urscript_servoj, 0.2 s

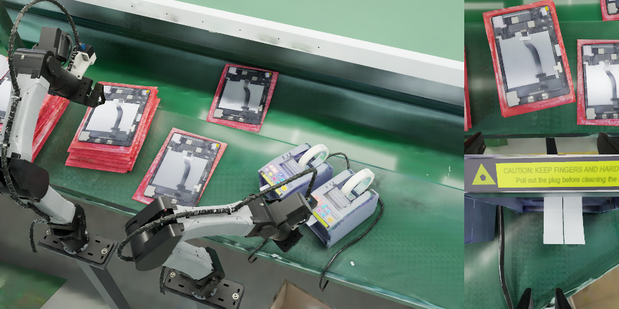R joints -49 63 35 -36 -9 -13, 186 -364 81, 41 -23 -88, -54 -84 -4, 20. L joints 12 78 99 -84 5 12, 281 232 308, 46 0 -89, -2 -100 -1, 93. Camera -379 -421 1203, 55 21 -81, 33 -94 -1
servoj([-0.8544, 1.1069, 0.6189, -0.6203, -0.1620, -0.2341]) # right
rq_move(200) # right
servoj([0.2039, 1.3698, 1.7318, -1.4641, 0.0939, 0.2034]) # left
rq_move(0) # left

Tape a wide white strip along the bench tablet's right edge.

servoj([-0.8499, 1.1121, 0.6586, -0.5949, -0.1395, -0.2319]) # right
